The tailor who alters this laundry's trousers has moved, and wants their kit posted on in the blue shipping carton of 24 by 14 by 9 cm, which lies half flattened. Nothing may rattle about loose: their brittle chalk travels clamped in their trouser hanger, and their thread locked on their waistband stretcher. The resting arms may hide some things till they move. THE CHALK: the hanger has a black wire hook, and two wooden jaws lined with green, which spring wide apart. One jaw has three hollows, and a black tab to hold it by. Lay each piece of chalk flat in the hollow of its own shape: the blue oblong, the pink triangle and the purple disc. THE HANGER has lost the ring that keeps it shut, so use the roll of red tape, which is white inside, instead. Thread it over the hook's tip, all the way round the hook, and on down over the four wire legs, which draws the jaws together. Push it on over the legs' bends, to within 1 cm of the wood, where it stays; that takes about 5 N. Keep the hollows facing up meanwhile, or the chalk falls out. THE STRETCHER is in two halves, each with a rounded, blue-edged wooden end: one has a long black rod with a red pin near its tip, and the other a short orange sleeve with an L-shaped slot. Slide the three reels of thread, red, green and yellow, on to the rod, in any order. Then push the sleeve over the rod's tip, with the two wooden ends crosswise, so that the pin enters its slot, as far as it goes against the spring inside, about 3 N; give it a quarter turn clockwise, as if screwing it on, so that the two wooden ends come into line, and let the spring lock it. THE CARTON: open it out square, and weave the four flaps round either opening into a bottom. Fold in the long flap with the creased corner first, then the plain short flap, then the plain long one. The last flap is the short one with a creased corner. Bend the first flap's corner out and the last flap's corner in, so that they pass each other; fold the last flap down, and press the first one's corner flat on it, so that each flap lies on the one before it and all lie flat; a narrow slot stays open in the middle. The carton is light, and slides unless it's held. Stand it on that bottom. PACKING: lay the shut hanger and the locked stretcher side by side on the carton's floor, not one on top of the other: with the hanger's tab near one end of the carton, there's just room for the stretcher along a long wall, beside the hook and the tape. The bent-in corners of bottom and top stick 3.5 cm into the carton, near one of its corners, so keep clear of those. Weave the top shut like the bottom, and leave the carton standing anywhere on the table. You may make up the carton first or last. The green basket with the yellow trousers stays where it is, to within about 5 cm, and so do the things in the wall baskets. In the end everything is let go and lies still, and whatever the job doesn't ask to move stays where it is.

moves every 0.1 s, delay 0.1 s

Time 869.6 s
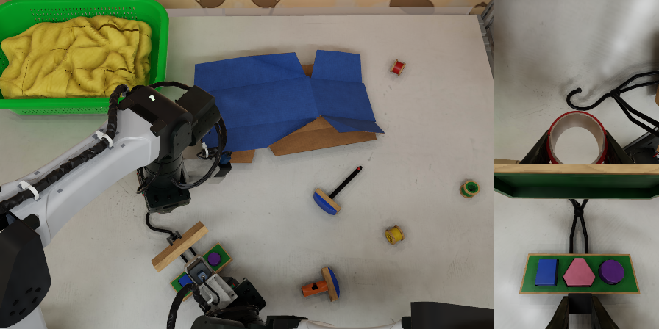C567 R481702280454566559576494565021 L461689313481598492533499406048

R487479496501497509490 L506507498503499498490
R487479497501498509490 L507506501503499498490
R488479497502499509490 L506505502503499498490
R488478498502499509490 L504506501503499499490
R488478498502499509490 L503507499
